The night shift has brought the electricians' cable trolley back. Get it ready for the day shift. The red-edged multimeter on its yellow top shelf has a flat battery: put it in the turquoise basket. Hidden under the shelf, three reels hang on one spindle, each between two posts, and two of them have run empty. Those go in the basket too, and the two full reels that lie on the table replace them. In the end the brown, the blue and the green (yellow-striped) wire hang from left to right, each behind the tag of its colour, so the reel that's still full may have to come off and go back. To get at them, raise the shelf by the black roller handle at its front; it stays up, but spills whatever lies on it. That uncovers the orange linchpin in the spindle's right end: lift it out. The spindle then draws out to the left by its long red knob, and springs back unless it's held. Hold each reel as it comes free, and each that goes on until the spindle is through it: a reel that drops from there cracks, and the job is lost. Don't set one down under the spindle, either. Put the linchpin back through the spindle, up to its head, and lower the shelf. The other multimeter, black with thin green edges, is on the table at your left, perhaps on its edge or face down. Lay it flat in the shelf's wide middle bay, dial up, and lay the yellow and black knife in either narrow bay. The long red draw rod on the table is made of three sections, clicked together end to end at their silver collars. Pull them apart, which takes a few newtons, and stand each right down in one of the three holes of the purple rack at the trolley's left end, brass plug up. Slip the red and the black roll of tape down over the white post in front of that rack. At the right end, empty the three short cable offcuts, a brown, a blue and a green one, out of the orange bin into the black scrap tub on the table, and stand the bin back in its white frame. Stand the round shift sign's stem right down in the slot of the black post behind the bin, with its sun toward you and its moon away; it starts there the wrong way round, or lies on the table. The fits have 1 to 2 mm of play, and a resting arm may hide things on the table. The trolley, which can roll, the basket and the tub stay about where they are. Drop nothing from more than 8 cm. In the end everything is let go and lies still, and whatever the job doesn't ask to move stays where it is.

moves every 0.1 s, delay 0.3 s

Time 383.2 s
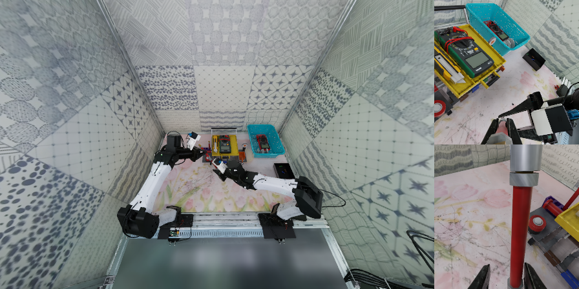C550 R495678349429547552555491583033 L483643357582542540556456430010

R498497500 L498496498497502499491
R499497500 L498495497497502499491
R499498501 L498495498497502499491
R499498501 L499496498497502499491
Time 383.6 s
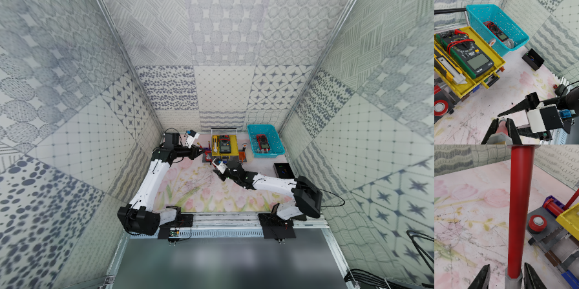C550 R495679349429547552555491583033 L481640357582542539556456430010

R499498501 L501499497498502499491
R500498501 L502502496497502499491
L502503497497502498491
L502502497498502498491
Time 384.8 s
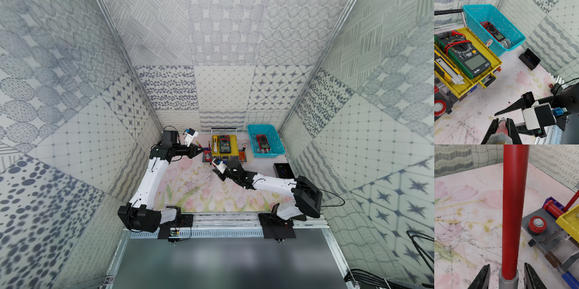C550 R495678349428546552555491583033 L480638357583542536554454429010

L500502500
L500502500
L500502500
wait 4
R502497498
R505494497
R505495497
R504495497
R503497497500500500466
R503500498499500499466
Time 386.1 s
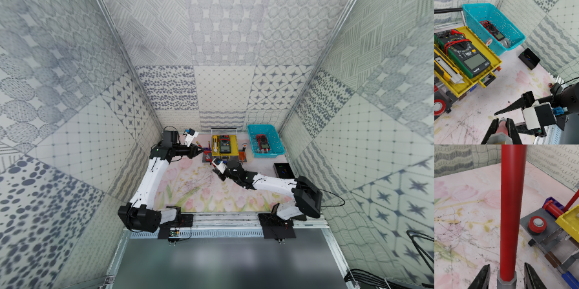C550 R495678349428546553555491583033 L480638356583542536554454430010

R503499498499500499486
R502499497500499500487
R502499497500499500487
R501499498
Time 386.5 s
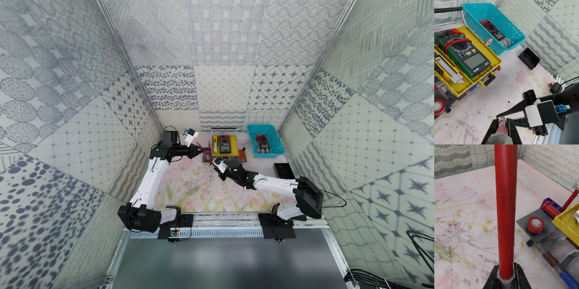C550 R495677349429546553556491582014 L480639356583542536554453430010

R501500498
hold
hold
hold
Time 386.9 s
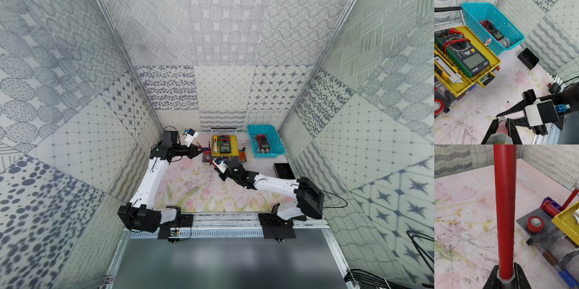C550 R496677349429546553556491582014 L481639356584542535553453430010

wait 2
L499500502
L498500502
L498500502
L498500502
L498500502
L498500502
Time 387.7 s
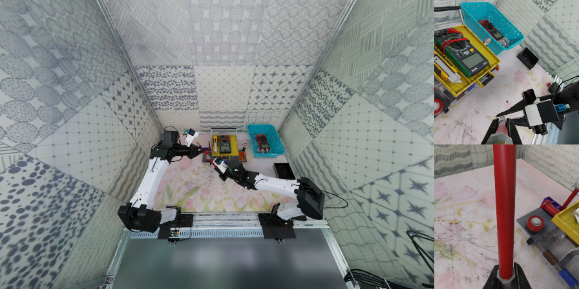C550 R496677348429546553556491583014 L481639356584542535553453430010

R500503499499500499490 L500497502503499502491
R501505499499500498490 L501494502504500502491
R501505499 L501493501504500502491
R502508498498500497490 L501490501506500502491
R502510498498500497490 L502487502507500503491
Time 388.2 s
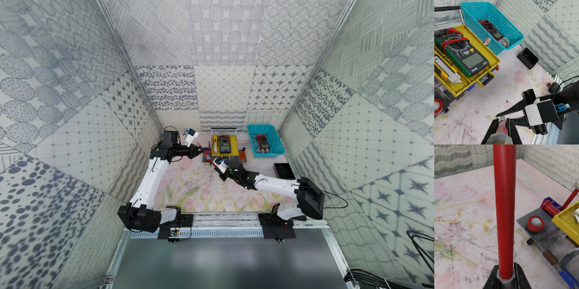C550 R496677348429546553556491583014 L481639356584542535553453430010

R502510498498500497490 L502487502507500502491
R503512497497500496490 L501484502508500502491
R504516496496500495490 L501482503509500502491
R504516496496500494490 L501482503509500502491
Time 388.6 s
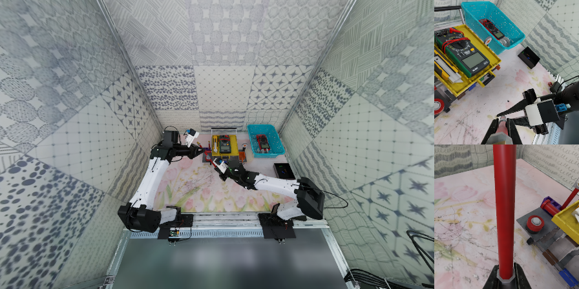C550 R496677349429546553556491583014 L481638356583543536554455429010

R504516496496500494490 L501483503508501502491
R505517496496500494490 L501485503508501501491
R505518496496500494490 L501485504508501500491
R505518496496500494490 L501485504508500500491
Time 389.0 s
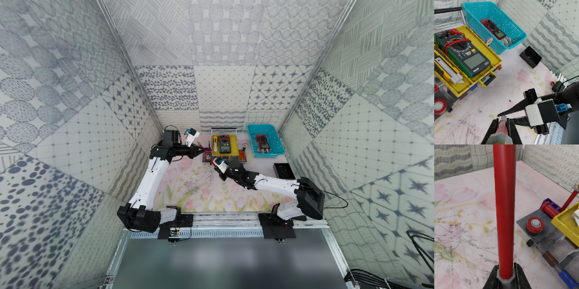C550 R496676349428545553556491583014 L481638356582544536555456429010

R505518496496500494490 L501485504508500500491
R505518496496500494490 L501486504507500500491
R505517496496500494490 L500487503507500499491
R501512495498499495490 L501492501504501498491
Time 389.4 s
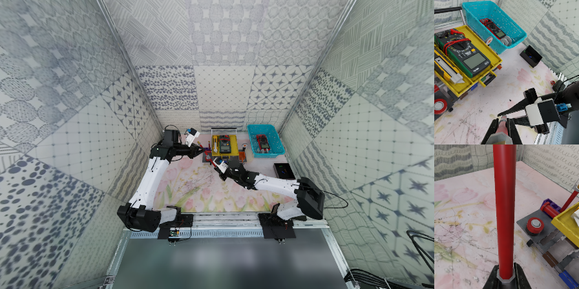C550 R496676349428545553556491583014 L482637356582545536555457428010

R498500501 L502502495498502499491
R496492506502502503490 L502507491494502499491
R497491507502502503490 L502508491494502499491
R497490507502502503490 L502508491494502499491
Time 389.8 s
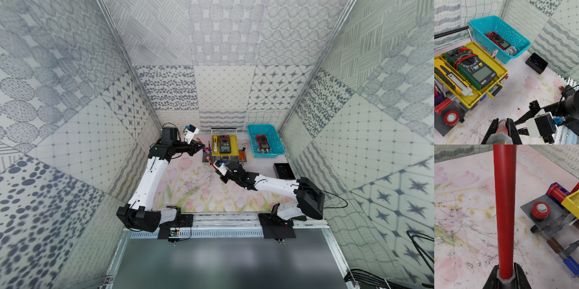C550 R498683346431554549553491584014 L481632359581541543557466425010

R497489507502502504490 L502507492494502499491
R497489507502502504490 L501506493495501499491
R497490506502502504490 L501504495497501499491
R497492504501501503490 L501503497
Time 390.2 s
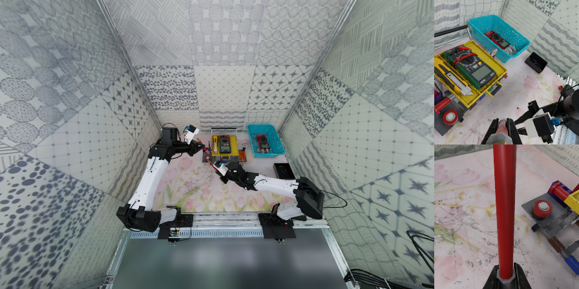C550 R498683346431554549553491584014 L481633358581542541556464425010

R498495503
R500498502
hold
R501502500
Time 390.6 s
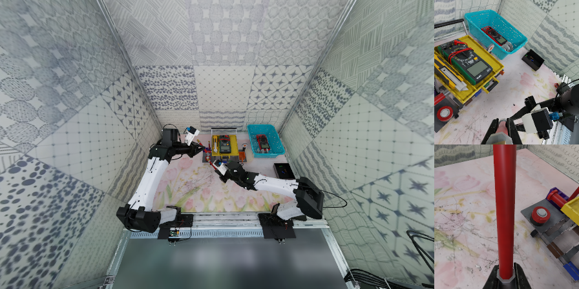C550 R497681347430551550553491584014 L481634357582542539555462426010

R501502500
R501502500
R501502500
R501502500
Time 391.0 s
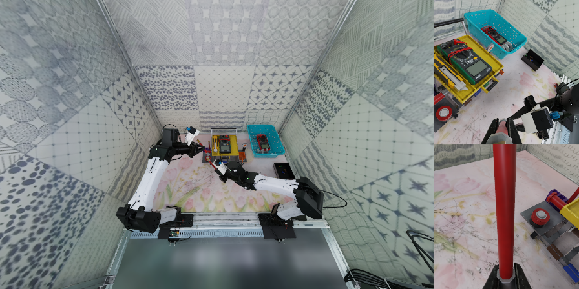C550 R497680347430550550554491584014 L481634357582542539555462426010

R501502500
R501502500
R501502500
L492492505497499502491
L484486509494499503491
L479498527498500503491
L478520541502502504491
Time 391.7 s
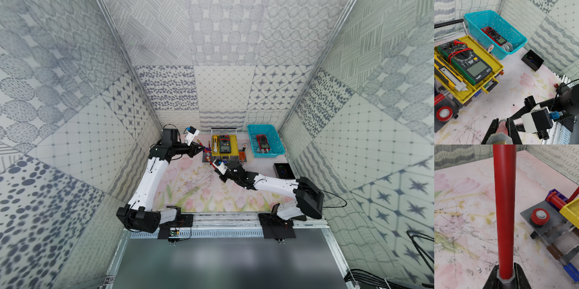C550 R497680347430550550554492584014 L481634357582542539555462426010

L484549552503504505491
L489559562507504505491
L498562566510505504491
L504560567513504503491
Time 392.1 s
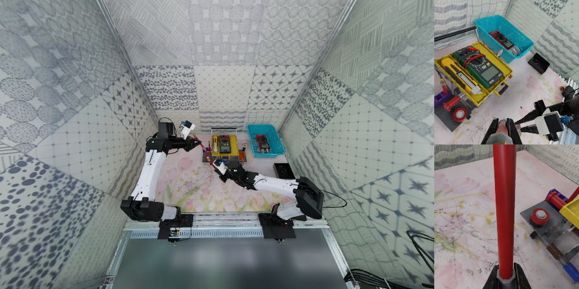C550 R497680347430550550554492584014 L474635368580544541558464427010

L507557569515504503491
L508557569515503503491
L506553563514502503491
L505550555512502503491
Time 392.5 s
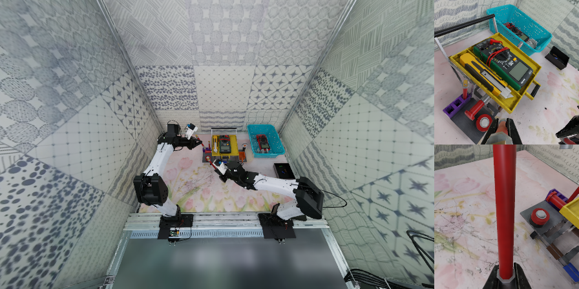C550 R497680347430550550554492584014 L474657387580545541557469424010

L500541538510501503491
L495535525509500502491
L495520515507500502491
L497513509505500502491
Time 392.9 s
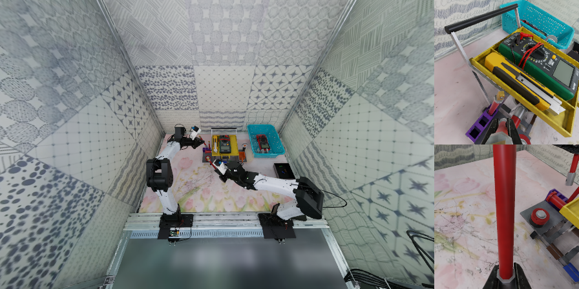C550 R497680347430550550554492584014 L475675403580543542556475421010

L497510507
L497511506
L497513504
L497513503
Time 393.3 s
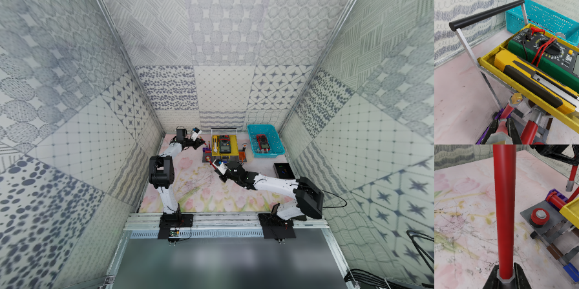C550 R497680347430550550554492584014 L475677405580540545555481419010

L497512503
L497509502
L498504501
hold
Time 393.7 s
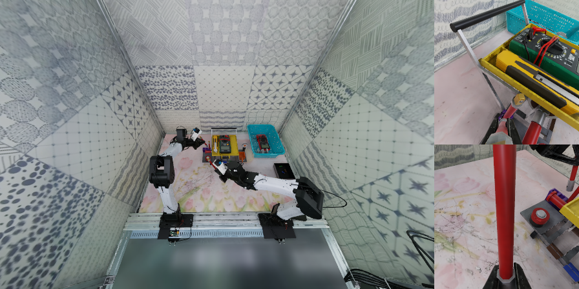C550 R497681347430550550554492584014 L475679406580541545555481419010

hold
hold
L499502500
L500505500
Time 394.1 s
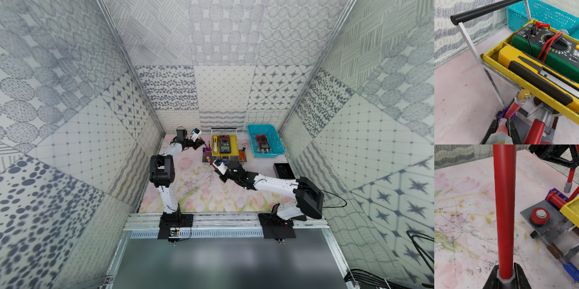C550 R497681347430550550554492584014 L474680406579541545555481419010

L500507500
L500509500
L500509500
L500509501499500500491
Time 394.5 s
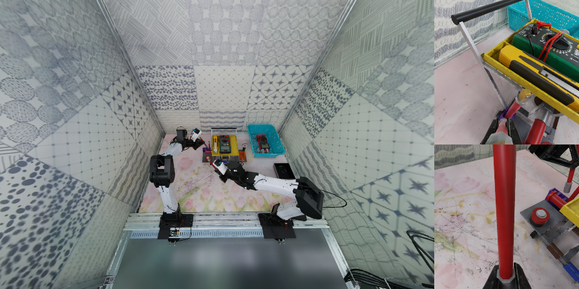C550 R497681347430550550554492584014 L474681406579542545556481419010

L500509501
L499509501
L500506500
L500504500
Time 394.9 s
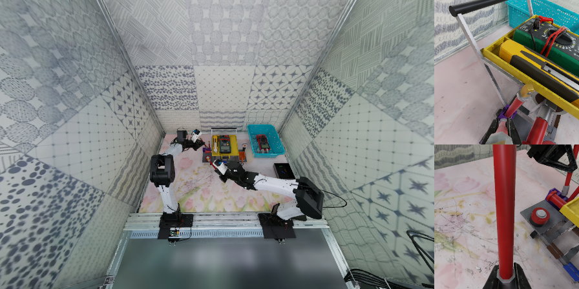C550 R497681347430550550554492584014 L474683406579542544556480419010

L497503501
L494504502
L493505502500499501491
L493505502
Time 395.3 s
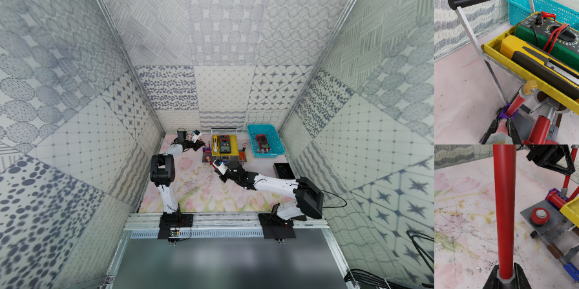C550 R497681347430550550554492584014 L474684406579542544556480419010

L493507502
L493508502499498501491
L495508501498498504491
L498509501498498506491
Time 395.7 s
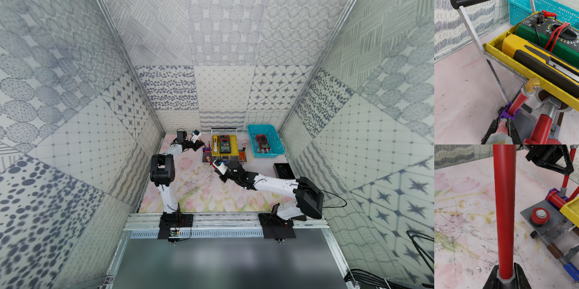C550 R497681347430550550554492584014 L473684406579542544555481419010

L500509500498498507491
L503508500497498510491
L504507500497498513491
L501506500497498511491
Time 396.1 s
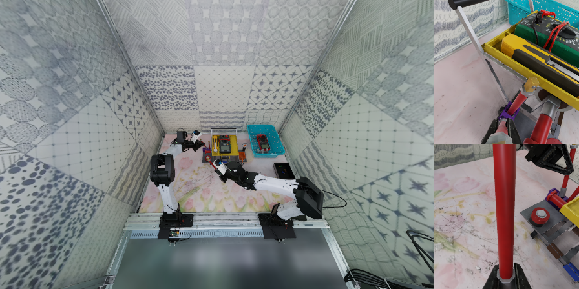C550 R497681347430550550554492584014 L474685406579542544555482418010

L499506500497498508491
L498505499498498505491
L497505499497498504491
L497505499497498503491
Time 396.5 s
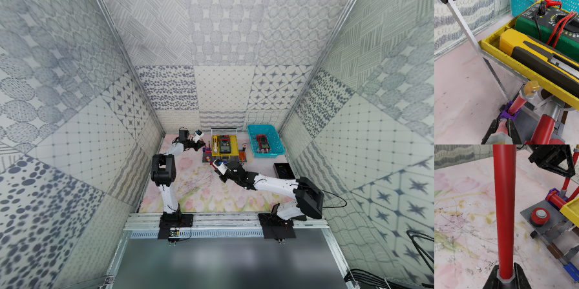C550 R497681347430550550554492584014 L475685406575549544557486419010

L498505499497498503491
L498505499497498503491
L497504499498499502491
L497504499
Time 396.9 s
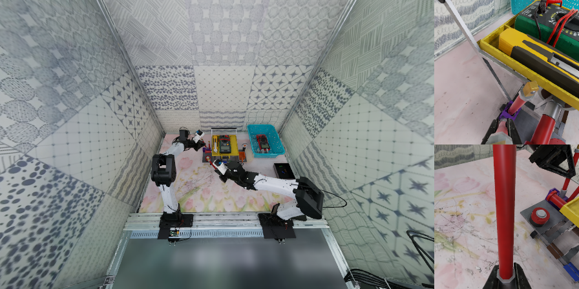C550 R497681347430550550554492584014 L475686406575550544557487419010

L497504499
L497504499
L497504499
L497504499
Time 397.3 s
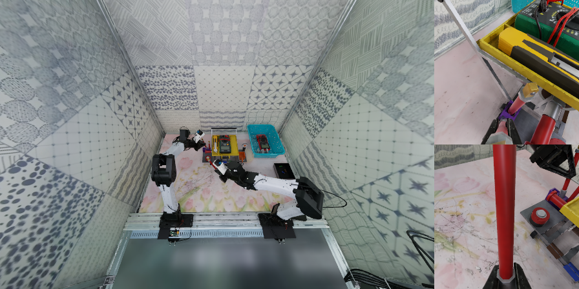C550 R497681347430550550554492584014 L475686406574551544557488419010

L498504499498499503491
L500504500498499505491
L501504500499499509491
L502504501499499512491
L504505500499500513491
L505506500499500514491
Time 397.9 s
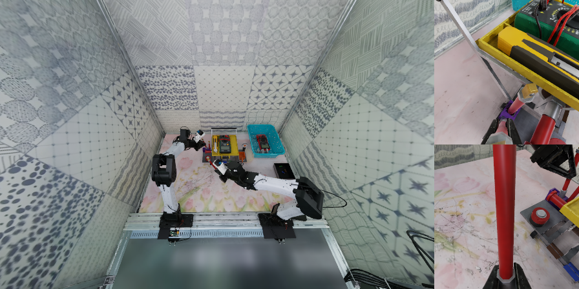C550 R497681347430550550554492584014 L476686406572554544557489419010

L505508499499500512491
L505510499500500510491
L504513500500500506491
L502514500500500503491
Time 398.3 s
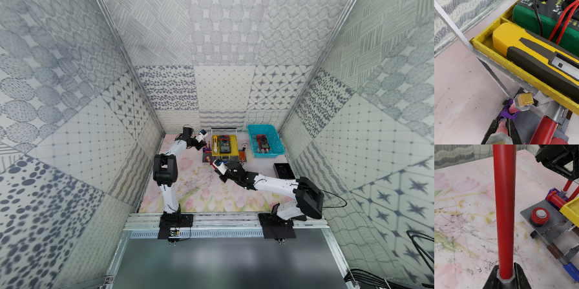C550 R497681347430550550554492584014 L478686406564563543558497419010

L502515500
L502515500
L502513501
L502511501
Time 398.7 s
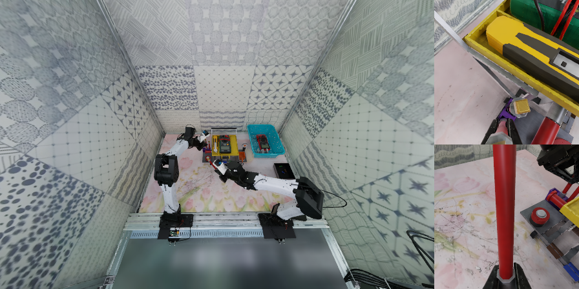C550 R497681347430550550554492584014 L478687406561566544558500419010

L502508500
L501506500
L502505500
L501505500
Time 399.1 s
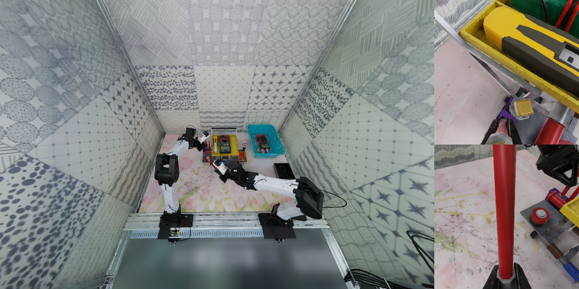C550 R497681347430550550554492584014 L479690406560567543558500419010

L501504500
L501503500
L501502500
hold
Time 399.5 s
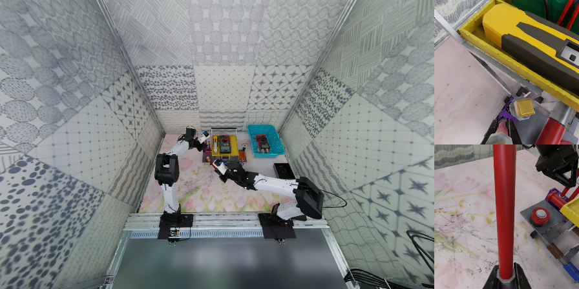C550 R497681347430550550554492584014 L479690406560567544558500419010

hold
hold
hold
hold
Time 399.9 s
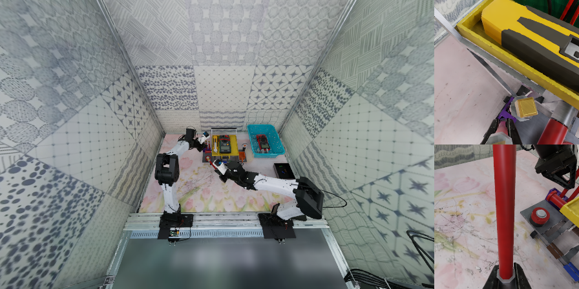C550 R497681347430550550554492584014 L479691406560567544558500419010

hold
L501498500
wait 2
L501501500
L501504501
L501504501500500499514
L501503501500500499514
L502501501500501499512
L505495502502502498500
L508491502503502498500
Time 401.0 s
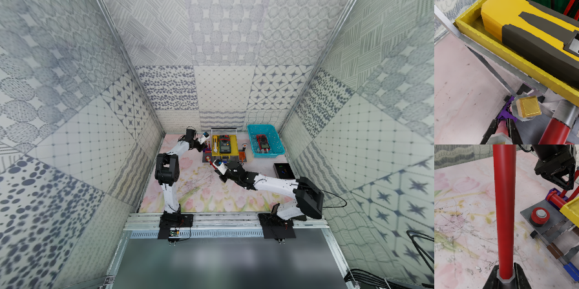C550 R497681347430551550554492584014 L477694406559568543559499420022

L508489503504502498500
L500483499504502498500
L491476495504501498500
L486469489504502498500
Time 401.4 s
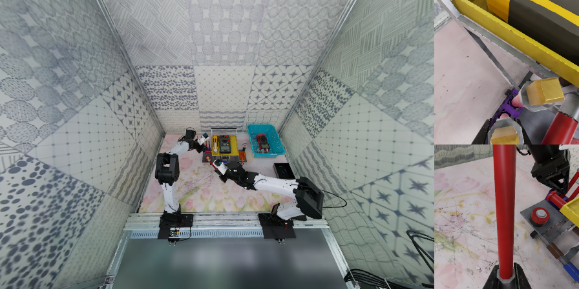C550 R497681347430551550554492584014 L477695406558569542560498420023

L482463484504502498500
L486459472503502496511
L492461462501502493511
L500465442498502489506
L504467429495502485500
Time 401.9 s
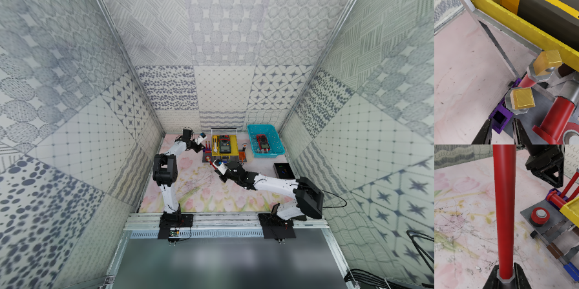C550 R497681347430551550554492584014 L471690403558569544562498421028

L506466421494500482500
L507463421494499481500
L508464422494499480500
L508466421492499480500
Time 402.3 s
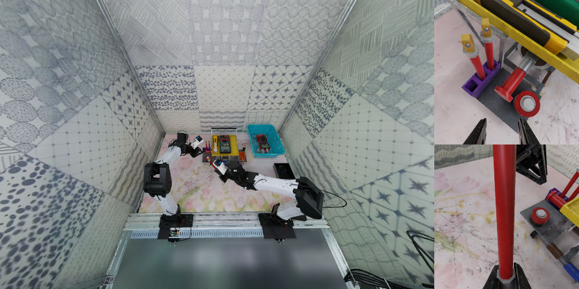C550 R497681347430551550554492584014 L469684383564566540561487422034

L508469420491499480500
L507471419490500480500
L510474425490500481500
L514477432490501482500
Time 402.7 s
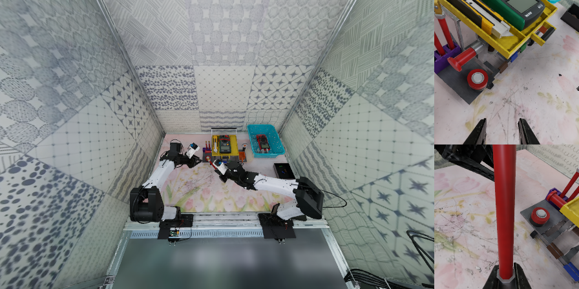C550 R497681347430551550554492584014 L470676358573557539561473426034

L522485460491502486500
L527491485493502490500
L522495499495502493500
L511496504498500496500
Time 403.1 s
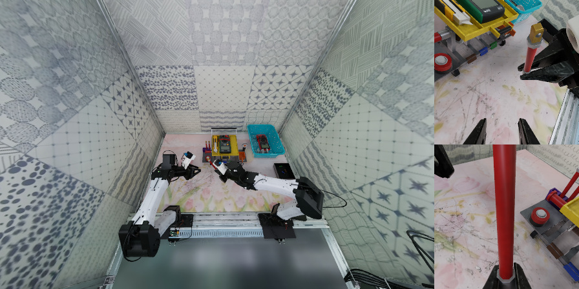C550 R497681347430551550554492584014 L473669338579548538558460429034

L503496504
L501493502503499499500
L501494501504500499500
L501494501504500499500
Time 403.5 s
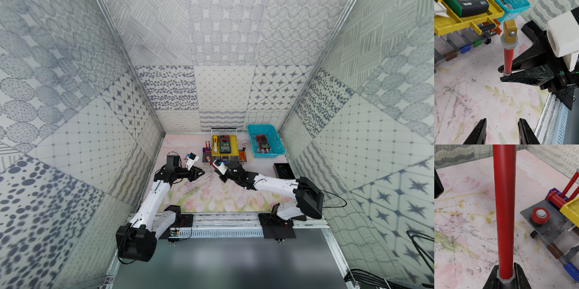C550 R497681347430551550554492584014 L478669338583546532554451431034

L501495500504500499500
L501496499
L500498499
hold
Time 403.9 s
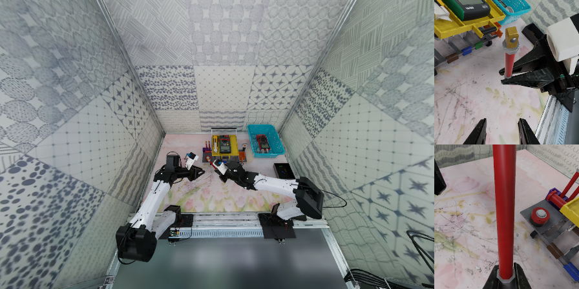C550 R497681347430551550554492584014 L478668338583545534554452431034

hold
hold
L511501505500500498500
L523500510501499496500
